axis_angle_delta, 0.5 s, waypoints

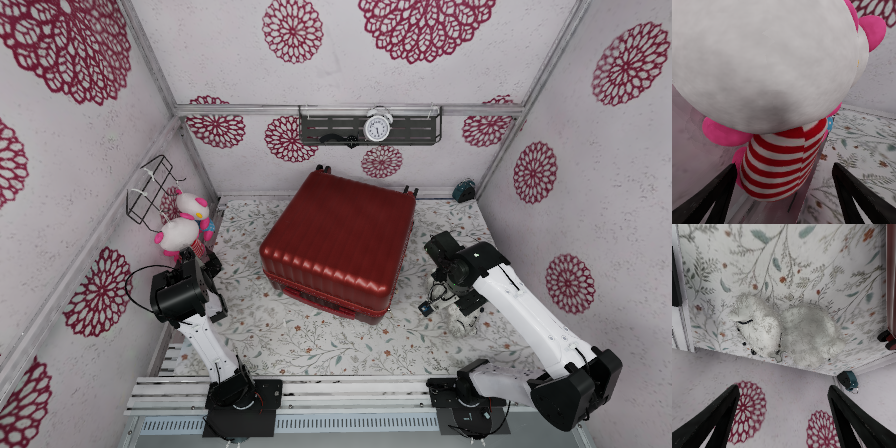R 209 -274 194, 23 -32 -92, 87 49 4, 84. L 395 536 88, 83 55 -8, 55 -84 -2, 92. Camera -125 59 894, 63 -1 -77, -1 -100 0

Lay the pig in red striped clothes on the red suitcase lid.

right position: 6.2 4.4 7.5; rotation: 0.78 -0.42 -0.46 34.3; gripper: 8.4
left position: 2.9 1.6 0.1; rotation: 0.50 -0.70 -0.51 4.7
